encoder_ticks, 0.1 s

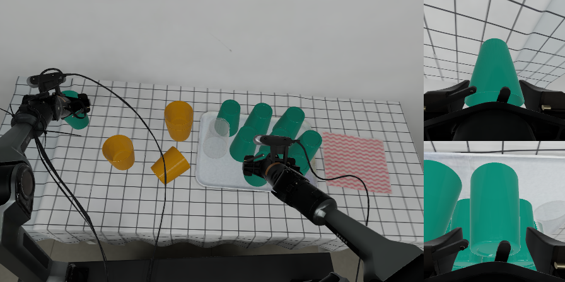R joints 31 82 -42 -42 26 62, 327 -181 106, 59 1 -81, -1 100 1, 83. L joints 5 107 -71 7 22 -16, 467 395 95, 55 17 -82, -30 95 -1, 78. Camera 5 10 838, 45 -5 -89, 4 -100 8
2399,2985,1566,1575,2341,2751,83,2106,3269,1240,2128,2294,1865,78

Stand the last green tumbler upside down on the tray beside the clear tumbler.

2398,2984,1568,1586,2343,2740,84,2106,3269,1240,2128,2293,1865,37
